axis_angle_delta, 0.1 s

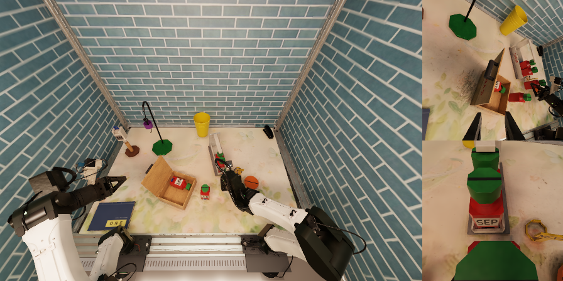R 296 -153 87, 79 13 -60, 17 -99 2, 46. L 186 284 270, 70 -42 -57, -1 -81 58, 26. Camera -58 -60 801, 64 -1 -77, -1 -100 1

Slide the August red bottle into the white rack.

right position: 0.1 0.6 0.6; rotation: 0.59 -0.53 0.61 2.6; gripper: 3.5
left position: 0.0 0.0 0.0; rotation: 0.19 -0.57 -0.80 0.1; gripper: 2.6
